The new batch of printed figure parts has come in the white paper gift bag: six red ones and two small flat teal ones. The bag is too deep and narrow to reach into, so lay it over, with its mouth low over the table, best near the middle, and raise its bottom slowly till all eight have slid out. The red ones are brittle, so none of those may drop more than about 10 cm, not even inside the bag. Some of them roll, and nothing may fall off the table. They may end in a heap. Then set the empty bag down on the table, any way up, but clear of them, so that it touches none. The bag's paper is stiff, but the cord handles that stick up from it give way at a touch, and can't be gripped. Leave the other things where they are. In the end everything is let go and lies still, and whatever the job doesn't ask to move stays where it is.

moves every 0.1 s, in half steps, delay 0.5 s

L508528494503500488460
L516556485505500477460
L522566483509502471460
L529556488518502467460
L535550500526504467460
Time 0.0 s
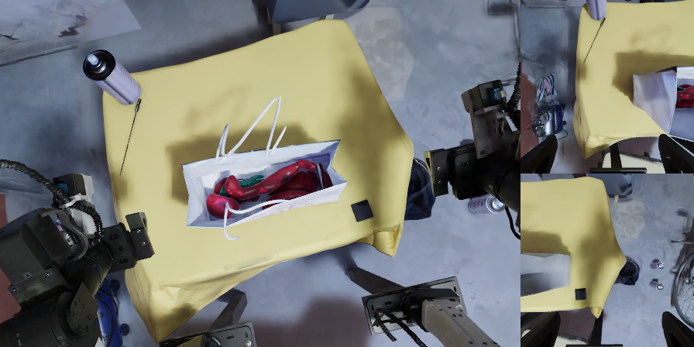C581 R569651283491586550597497523094 L434654255490588546597499523094

L534542504526506469473
L536544506526506467490
L537544510527506463500
L533534510524506469500
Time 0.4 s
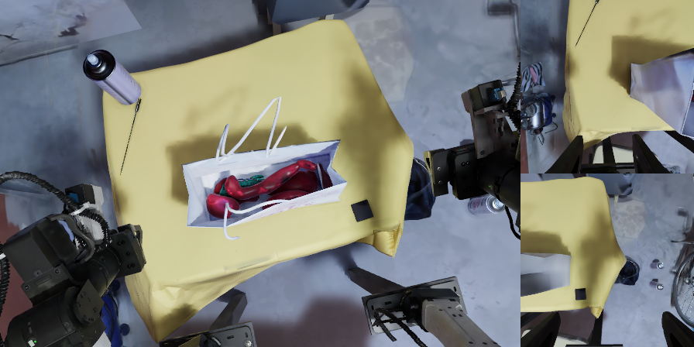C581 R569651283491586550597497523094 L436667250500591542596488526026

L537534510527506465500
L540538513529506462500
L537528510524506469500
L540526513525506465500
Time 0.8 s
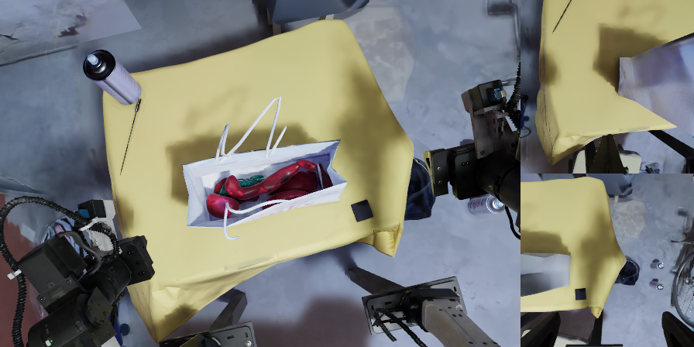C581 R569651283491586550597497523094 L440679248515587547592470526000

L541526518529506462500
L548544515527504453500
L552544516528504449500
L551536526529502447500
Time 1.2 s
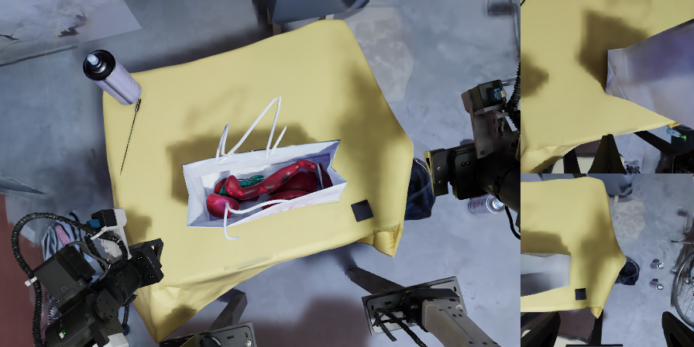C581 R569651283491586550597497523094 L445690246529581551584453526000

L551530530529500447500
L550520534527500453500
L545510535525500461500
L541500534524500469500
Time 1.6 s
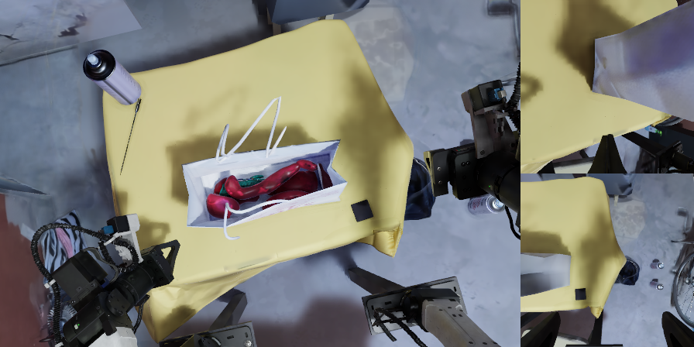C581 R569651283491586550597497523094 L451700246544570556574436522000

L534494530520500474500
L527492527515500481500
L523490524512502484500
L522492521509502488500
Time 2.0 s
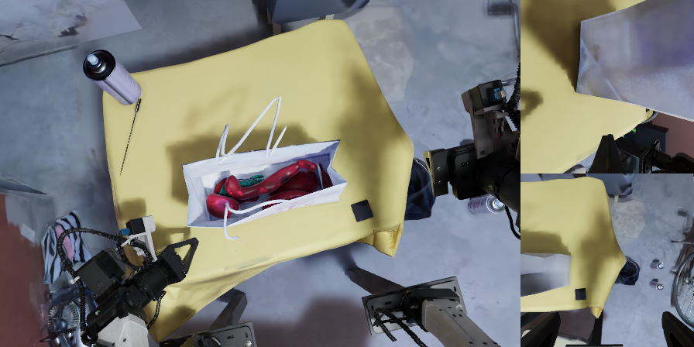C581 R569651283491586550597497523094 L458709248557556561558421519000

L523494516509502490500
L524496514507502489500
L522496511506502491500
L520494513506502493500
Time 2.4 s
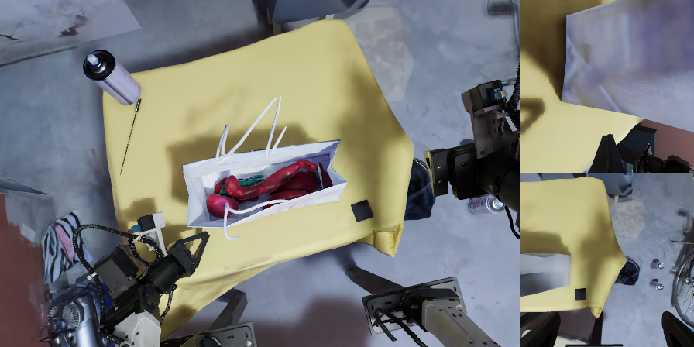C581 R569651283491586550597497523094 L462711252559549564553416515000

L514494509504502493500
L509494506503502495500
L505494503
L506496499
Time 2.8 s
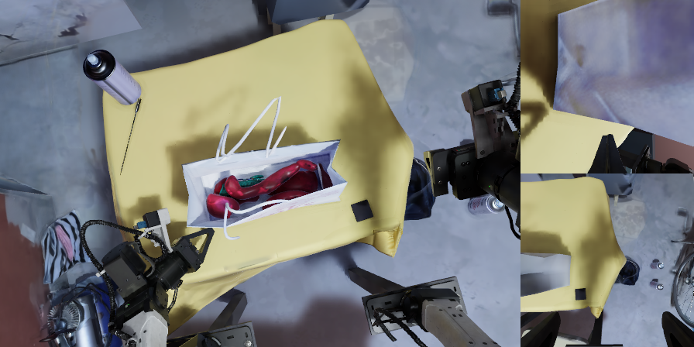C581 R569651283491586550597497523094 L464712254560547565551415514000

L506496499
L506496499
L506496499
L506494499
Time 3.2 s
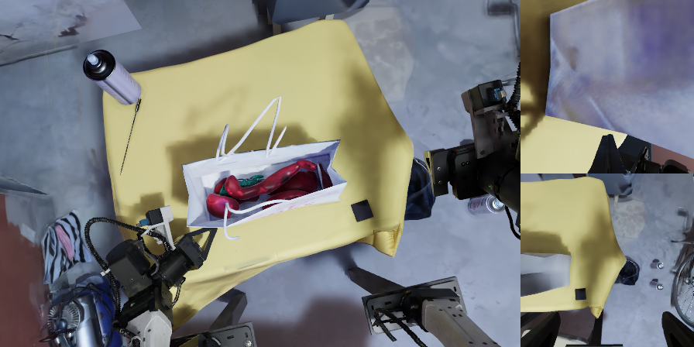C581 R569651283491586550597497523094 L465712255561545565550414513000

L506494499
L506494499
L504496499
L504496501
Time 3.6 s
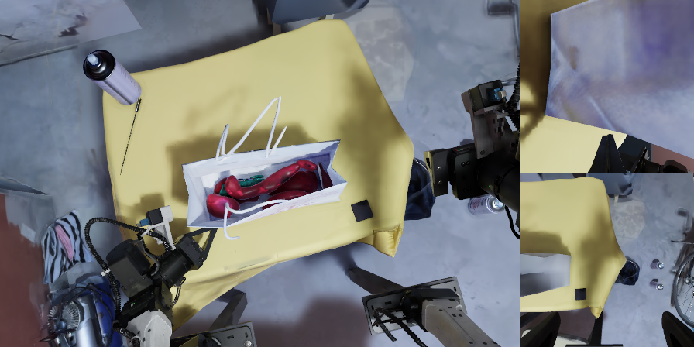C581 R569651283491586550597497523094 L465712255561545565550414513000

hold
hold
hold
hold
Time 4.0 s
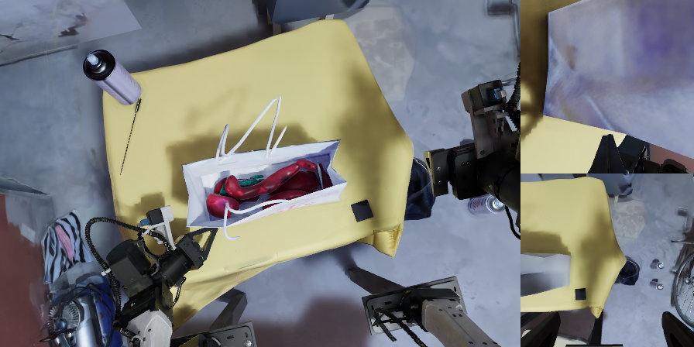C581 R569651283491586550597497523094 L466711255562544565549414512000

L496498519
L493494537
L482494560
L465486580505498505500
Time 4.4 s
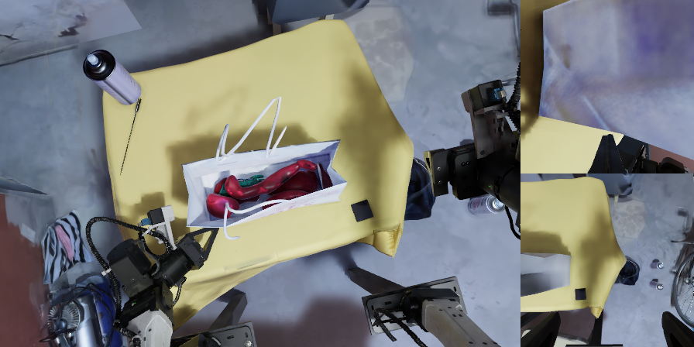C581 R569651283491586550597497523094 L466711255562544565548413512000

L452480602510496509500
L450478612512496511500
L459480589511494513500
L465482582509494512500
L468488577508494512500
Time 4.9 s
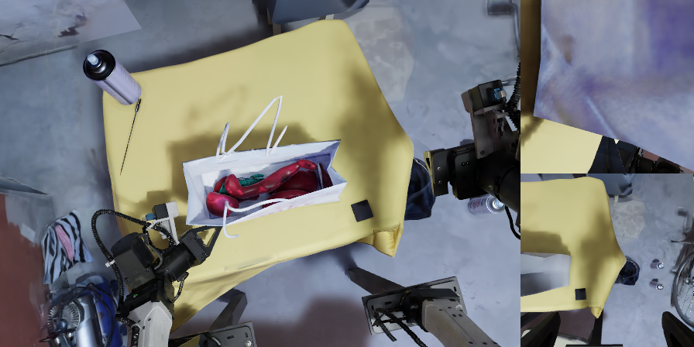C581 R569651283491586550597497523094 L467713258566544561544412516000

L468492579506494512500
L471490565508492512500
L472490557508492512500
L475490554506492512500
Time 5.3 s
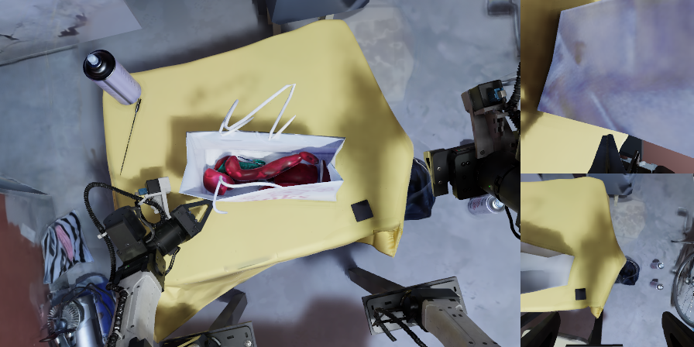C581 R569651283491586550597497523094 L464712270566542562544411513000

L475492556506492512500
L476492552505492513500
L477492548505492513500
L476494544505492513500
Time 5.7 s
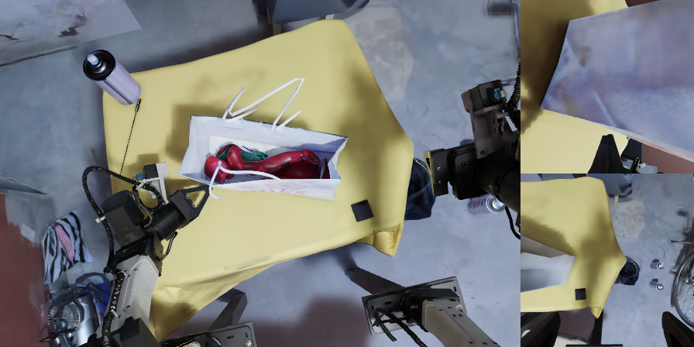C581 R569651283491586550597497523094 L462712277567542562544411512000

L478494542506492512500
L478494544506492512500
L478494544506494512500
L478492540506494512500
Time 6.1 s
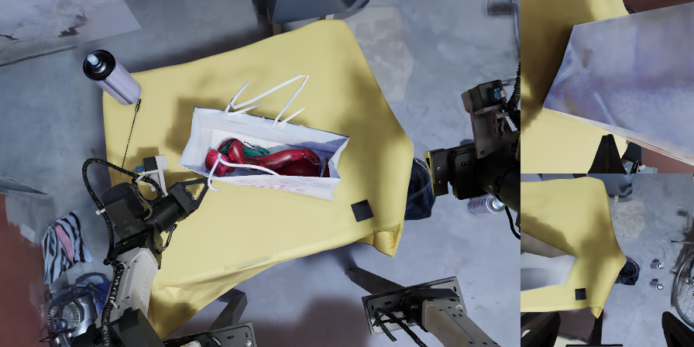C581 R569651283491586550597497523094 L462711281566542562544411513000

L478492534506494512500
L479494528506494512500
L480494526506494512500
L480494526506494512500
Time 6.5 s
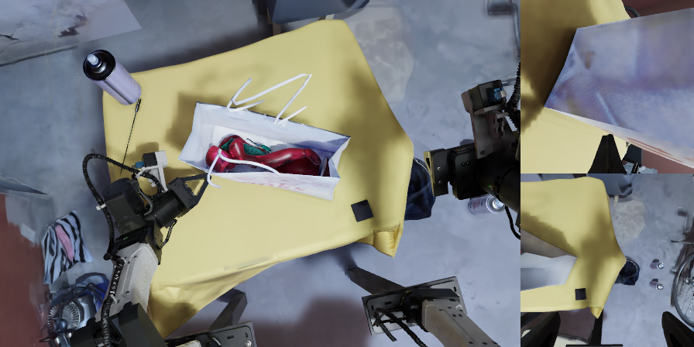C581 R569651283491586550597497523094 L462712283566542562544411513000

L480494526506494512500
L482494523504494511500
L488498516502496509500
L494500507
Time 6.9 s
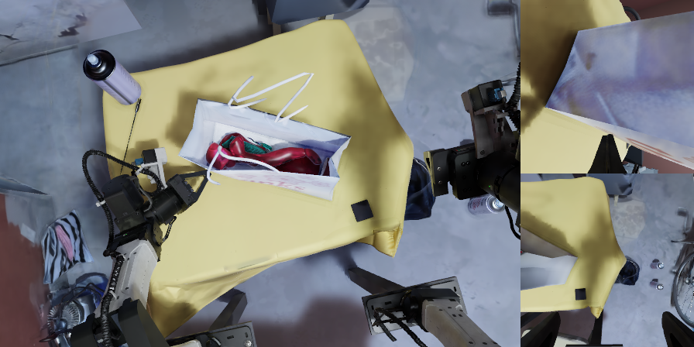C581 R569651283491586550597497523094 L462712284566542562544411512000

hold
hold
hold
hold
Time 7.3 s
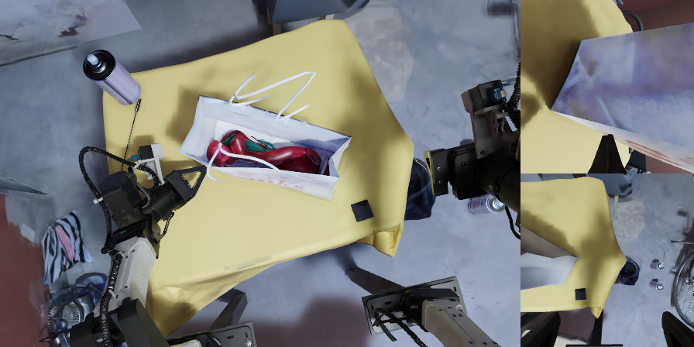C581 R569651283491586550597497523094 L459711287563543565548413512000

L502502498
hold
hold
hold
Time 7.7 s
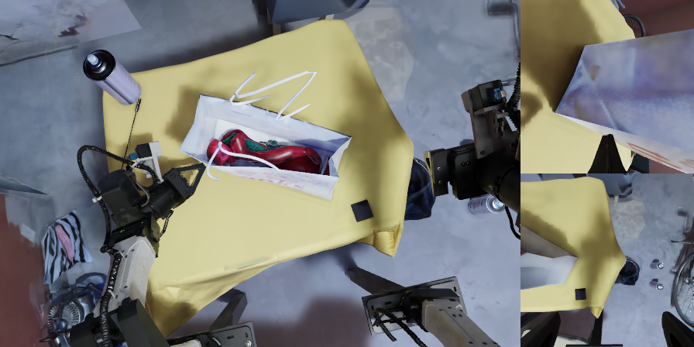C581 R569651283491586550597497523094 L459711288562544565549414512000

hold
hold
R473498502508490508500 L490490481499498504500
R448496504515478516500 L479478464497498512500
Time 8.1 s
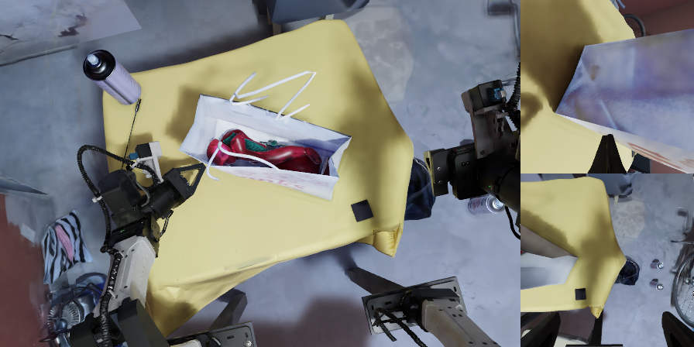C581 R569651283491586550597497523094 L459711288562544565549414512000

R429494506522470521500 L463462446495496523500
R423482507529466525500 L452446433494492534500
R433474507530470523500 L449448437494492534500
R435472508530470523500 L452456432490492535500
R434474509530470523500 L453464428484492533500
R437476508528470523500 L455466426482492533500
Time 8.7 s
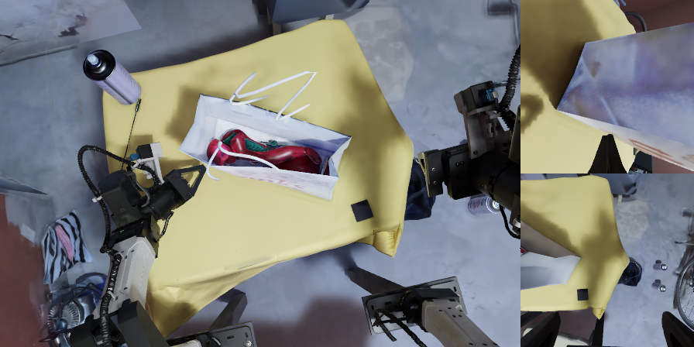C581 R565654284485585550596500528094 L458710285561547564553416512000

R437474506528470523500 L453454426484492533540
R439470506530470523500 L454452424486492534540
R437472504529468525500 L454450422484492533540
R439472505529468525500 L455446420484492533540
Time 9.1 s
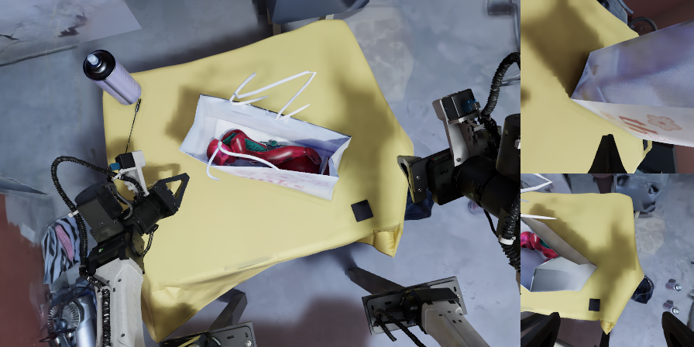C581 R557654284471578555591506540094 L450700279549556567567427512000

R440470503531468524500 L456444422485492531540
R440470501531466524500 L459444421485492531529
R453466499527472518500 L474466435485492521513
R455466500528474519500 L476464435485492521505
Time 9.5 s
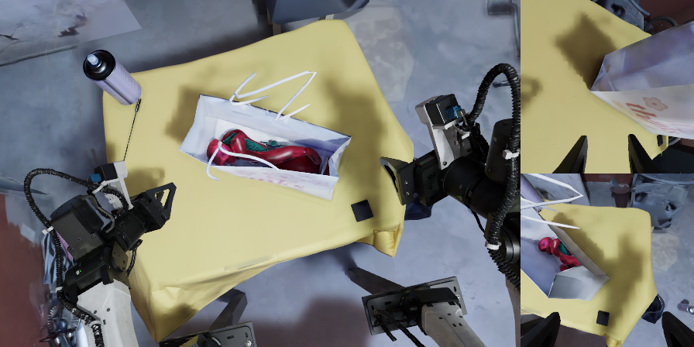C581 R550655285458570557586511550094 L442690271535565567579441516045

R455468498528472521500 L472458434485492521500
R452474495528470521500 L460440431488492526500
R458470494525474518500 L473452440491492521500
R458466494528474519500 L477454439489494520500
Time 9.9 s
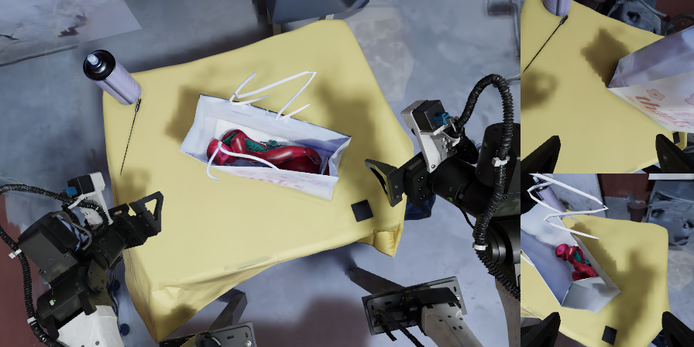C581 R544656286445561557578514561094 L434680265522572566588456519093

R459468493530470519500 L478454435487494520500
R455472490530468521500 L466438433488492524500
R463468491527474518500 L476456445490492516500
R465468490527474518500 L480462444488492516500
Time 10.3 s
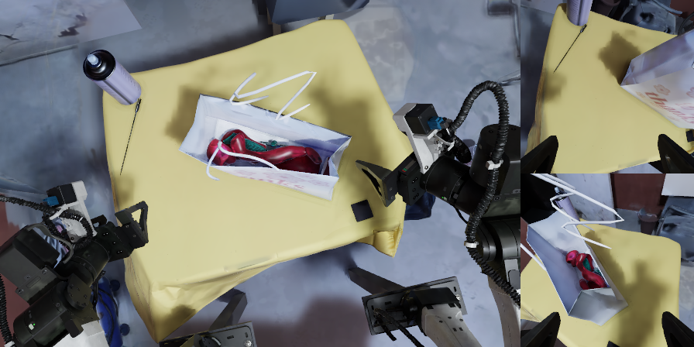C581 R539656287436553555572515568094 L428671260510575565592468523093

R463468490530472519500 L479462442486492515500
R462472487530468521500 L469444439487492520500
R468470487527474518500 L477462449489492514500
R470466487528472519500 L479468450485494511500
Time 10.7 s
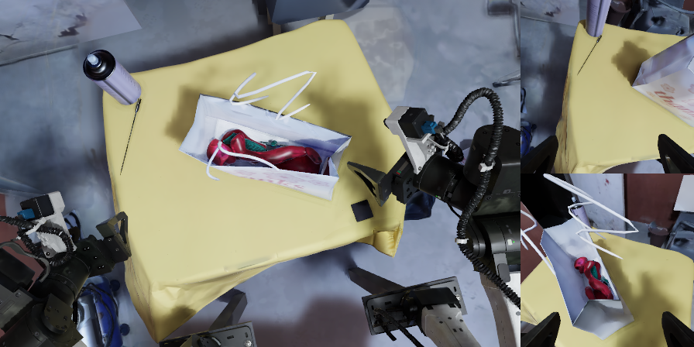C581 R535657287427544552564515576094 L423661254499576565595480525093

R470472489528472519500 L477468448485492511500
R470478487527470518500 L469454446487492513500
R476480490523474518500 L481464450489492512500
R474482490526470520500 L495490460489494504500
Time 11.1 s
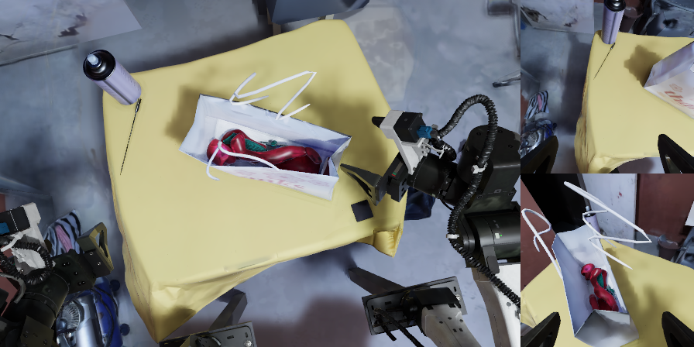C581 R532657287420535548555513582094 L417650249489576564596492527093

R470488489527464525500 L505512468489496495500
R470498489529460527500 L506516475489494493500
R472500489529460527500 L503512478493494494500
R478498489524470520500 L503508480495494497500
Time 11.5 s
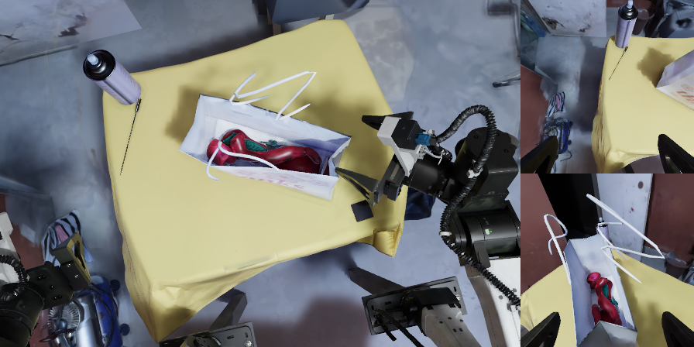C581 R528656287413524543546508589094 L412641245480575562596502529093

R485492486517478514500 L503508480495494497500
R489490487512486509500 L504506482495494497500
R489498487507490506500 L505504487497496497500
R490510491500492502500 L504502493
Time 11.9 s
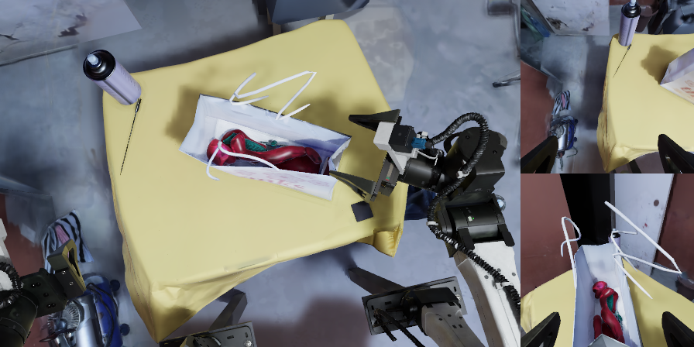C581 R525660287406511531532504595094 L412642244481577560596503528093

R490516491496492501500 L503498495
R490520491496492501500 L503498497
R490516491496492501500 L502496498
R490512490496494501500
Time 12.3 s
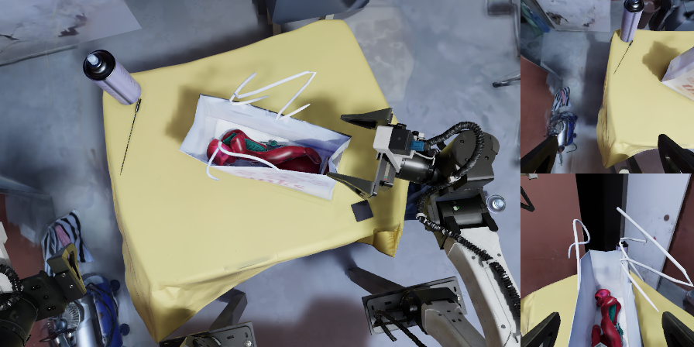C581 R523660287404504527526498596094 L412643242481579558596502529093

R492504490498494502500
R492504490498494502500
R494502490498494502500
R494502490498494502500
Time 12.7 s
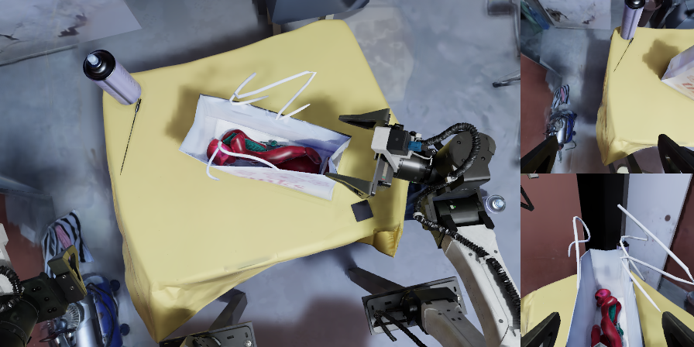C581 R523662287403504526526500597094 L412643241481579558595502530093

R495502493498494502500
R497502495
R498502498
hold
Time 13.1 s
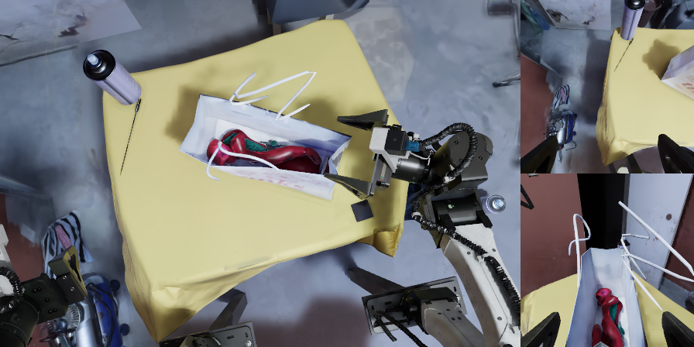C581 R522662287403504525525499597094 L413643241480579558595502530093

hold
hold
hold
R500504502502502500500
